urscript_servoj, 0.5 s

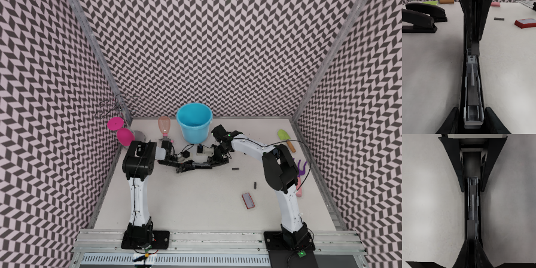R joints 34 125 97 -44 -25 -51, 361 26 64, -1 50 -87, 100 -1 -2, 9. L joints -5 128 66 -16 67 76, 365 115 12, -1 -92 -38, -100 0 2, 32. Camera -120 53 885, 64 2 -77, 1 -100 -2
servoj([0.5983, 2.1828, 1.6948, -0.7709, -0.4277, -0.8939]) # right
rq_move(232) # right
servoj([-0.0869, 2.2282, 1.1596, -0.2827, 1.1668, 1.3273]) # left
rq_move(169) # left

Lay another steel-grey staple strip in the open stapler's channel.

servoj([0.6037, 2.1950, 1.6924, -0.7434, -0.4236, -0.8843]) # right
rq_move(246) # right
rq_move(203) # left
